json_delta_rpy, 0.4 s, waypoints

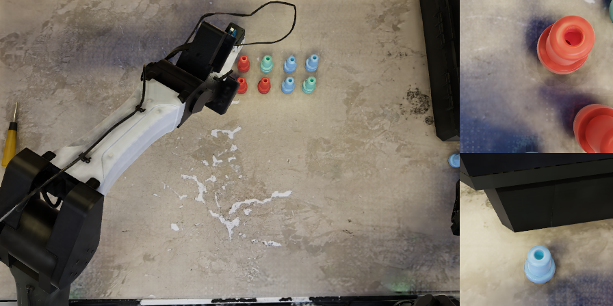R 228 -430 63, 80 -13 -58, -18 -98 -2, 40. L 449 22 25, 38 -24 -89, -54 -84 0, 25. Camera 155 11 752, 21 -1 -98, -2 -100 1

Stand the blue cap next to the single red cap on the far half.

{"right": {"position": {"x": 5.0, "y": -3.1, "z": 7.6}, "rotation": {"roll": -1.5, "pitch": -1.8, "yaw": 0.0}, "grip": 0.43}, "left": {"position": {"x": -0.1, "y": 0.1, "z": -0.3}, "rotation": {"roll": -0.1, "pitch": -0.1, "yaw": 0.1}, "grip": 0.16}}
